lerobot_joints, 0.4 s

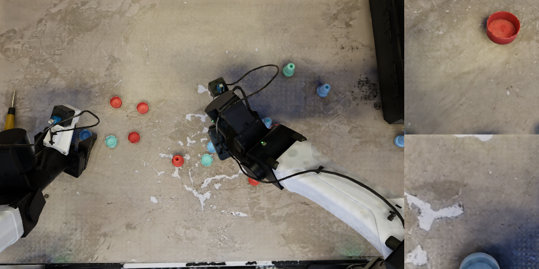R joints 41 105 62 -21 7 16, 323 -51 30, 39 17 -90, 40 -92 0, 40. L joints 4 85 20 19 21 21, 317 265 19, 67 -33 -67, -44 -90 0, 50. Camera 155 11 752, 21 -1 -98, -2 -100 1
{"right_j1.pos": 40.6, "right_j2.pos": 104.8, "right_j3.pos": 61.6, "right_j4.pos": -21.0, "right_j5.pos": 7.0, "right_j6.pos": 15.5, "right_grip.pos": 43, "left_j1.pos": 4.2, "left_j2.pos": 85.0, "left_j3.pos": 19.7, "left_j4.pos": 19.0, "left_j5.pos": 21.2, "left_j6.pos": 21.1, "left_grip.pos": 53}

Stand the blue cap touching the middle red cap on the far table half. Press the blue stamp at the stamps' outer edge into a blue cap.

{"right_j1.pos": 40.4, "right_j2.pos": 105.0, "right_j3.pos": 62.2, "right_j4.pos": -21.0, "right_j5.pos": 7.2, "right_j6.pos": 15.6, "right_grip.pos": 43, "left_j1.pos": 4.1, "left_j2.pos": 85.2, "left_j3.pos": 19.7, "left_j4.pos": 19.0, "left_j5.pos": 20.5, "left_j6.pos": 20.4, "left_grip.pos": 53}
